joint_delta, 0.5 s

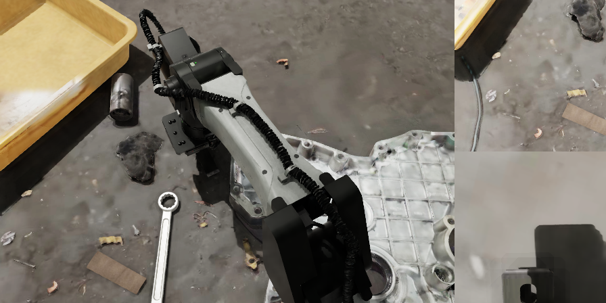R joints 30 149 140 -69 1 3, 476 46 38, 19 10 -98, 46 -89 0, 22. L joints 13 76 99 -84 7 12, 274 271 312, 48 -1 -87, -2 -100 0, 94. Camera 98 -18 699, 48 2 -88, 3 -100 0

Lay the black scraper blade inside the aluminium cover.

R505471593395505523489
